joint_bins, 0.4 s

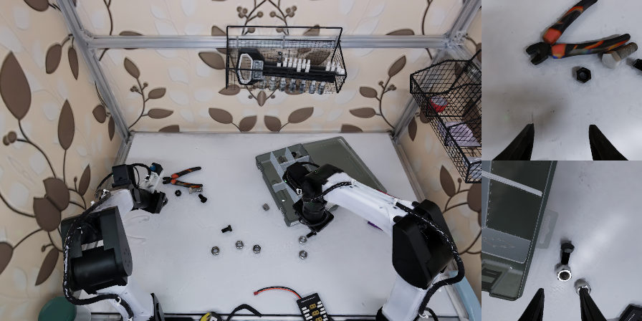R joints 35 105 79 -66 7 87, 280 -135 82, 5 -11 -99, -79 -62 3, 34. L joints 16 97 55 -21 19 32, 384 361 55, 52 -19 -83, -35 -94 0, 54. Camera -121 64 881, 63 2 -78, 1 -100 -1

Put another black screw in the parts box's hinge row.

129 131 116 142 131 136 93 128 128 128 128 128 128 147
